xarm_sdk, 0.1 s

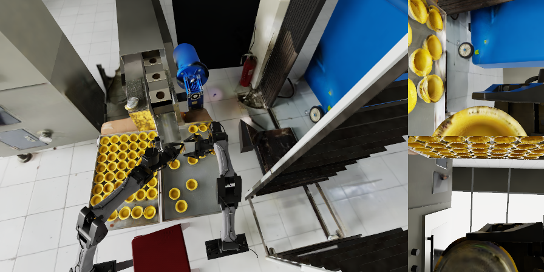R 476 -199 204, 16 93 -33, -99 15 -5, 76. L 479 -167 213, 54 -79 -29, -2 -36 93, 60. Camera 45 -217 1062, 49 -9 -87, -18 -98 0
right.set_servo_cartesian([476.3, -198.5, 203.7, -170.8, 70.4, -89.7])
right.set_gripper_position(703)
left.set_servo_cartesian([479.0, -167.1, 213.5, 107.0, -12.2, 30.8])
left.set_gripper_position(558)

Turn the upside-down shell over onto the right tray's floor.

right.set_servo_cartesian([471.9, -217.9, 199.7, -170.6, 70.4, -91.5])
right.set_gripper_position(707)
left.set_servo_cartesian([479.0, -167.1, 216.4, 106.7, -12.3, 30.8])
left.set_gripper_position(540)
